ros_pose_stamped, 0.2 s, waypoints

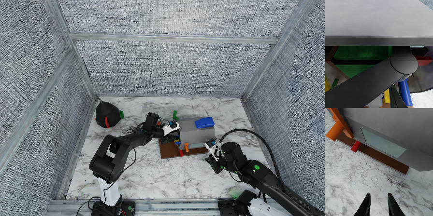R 203 -162 134, 51 36 -78, 57 -82 -1, 26. L 342 -6 116, 12 -90 -43, -99 -13 0, 35. Camera -92 98 900, 63 -3 -78, -1 -100 3
right_pose: {position: {x: 0.2033, y: -0.1620, z: 0.1338}, orientation: {x: -0.900, y: -0.283, z: -0.315, w: 0.103}}
right_gripper: {position: 0.0260}
left_pose: {position: {x: 0.3420, y: -0.0056, z: 0.1162}, orientation: {x: 0.635, y: -0.558, z: 0.402, w: 0.352}}
left_gripper: {position: 0.0352}

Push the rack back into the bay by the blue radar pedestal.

right_pose: {position: {x: 0.2029, y: -0.1622, z: 0.1334}, orientation: {x: -0.899, y: -0.282, z: -0.318, w: 0.105}}
right_gripper: {position: 0.0265}
left_pose: {position: {x: 0.3396, y: -0.0011, z: 0.1184}, orientation: {x: 0.632, y: -0.562, z: 0.401, w: 0.352}}
left_gripper: {position: 0.0357}
